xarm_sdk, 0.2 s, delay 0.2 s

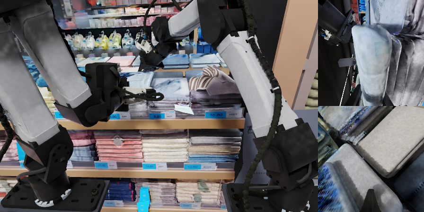R 501 121 122, 33 69 -65, 71 -64 -31, 0. L 325 144 117, 99 -2 -16, -16 2 -99, 28. Camera -258 -29 347, 89 9 -45, 8 -100 -5
right.set_servo_cartesian([500.7, 121.2, 121.9, -154.3, -44.2, 29.5])
right.set_gripper_position(0)
left.set_servo_cartesian([325.2, 143.8, 116.7, -99.4, 1.0, -91.3])
left.set_gripper_position(259)

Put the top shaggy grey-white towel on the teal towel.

right.set_servo_cartesian([495.3, 119.0, 111.9, -155.0, -41.8, 29.9])
left.set_servo_cartesian([325.6, 144.1, 118.1, -98.8, 0.8, -91.2])
left.set_gripper_position(24)
